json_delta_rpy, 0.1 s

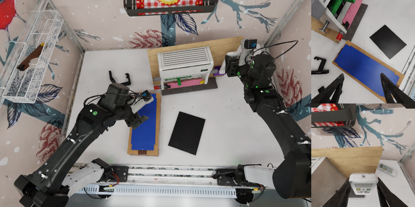R 466 -261 255, 93 16 -32, 15 -99 -6, 54. L 248 126 190, 35 -45 -83, -84 -53 -6, 79. Camera 0 5 853, 39 8 -92, 3 -100 -8

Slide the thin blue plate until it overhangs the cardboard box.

{"right": {"position": {"x": 4.0, "y": 1.0, "z": -7.0}, "rotation": {"roll": -0.1, "pitch": 0.0, "yaw": 0.1}, "grip": 0.14}, "left": {"position": {"x": 0.0, "y": 6.6, "z": -1.4}, "rotation": {"roll": 3.3, "pitch": 0.7, "yaw": -2.3}, "grip": 0.86}}
